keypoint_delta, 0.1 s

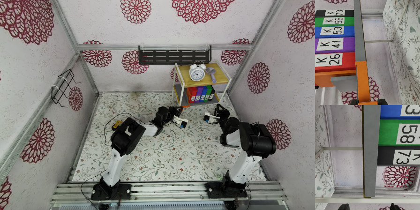R 399 722 577, -7 0 100, -1 -100 0, 46. L 154 725 567, 77 11 62, -9 99 -7, 18. Camera 880, 0 77 64, 100 0 0

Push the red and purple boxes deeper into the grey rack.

R499498530498507499500498500 L500500500502485501499515499
